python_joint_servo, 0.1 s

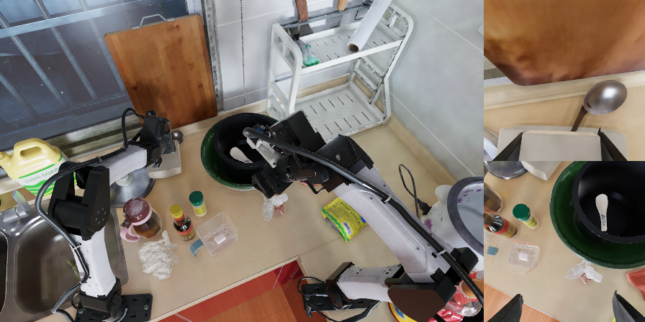R joints 36 74 88 -70 -3 -5, 242 -119 281, 41 38 -83, 67 -74 0, 78. L joints -15 118 78 -9 -17 -18, 522 222 66, 70 12 -71, 17 -99 -1, 60. Camera -112 -47 875, 55 -2 -83, -5 -100 -1
right.servo_j([0.628, 1.296, 1.534, -1.224, -0.053, -0.083])
right.gripper.move(0.078)
left.servo_j([-0.261, 2.052, 1.365, -0.157, -0.298, -0.307])
left.gripper.move(0.060)

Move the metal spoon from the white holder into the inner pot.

left.servo_j([-0.265, 2.044, 1.353, -0.153, -0.309, -0.313])
left.gripper.move(0.052)
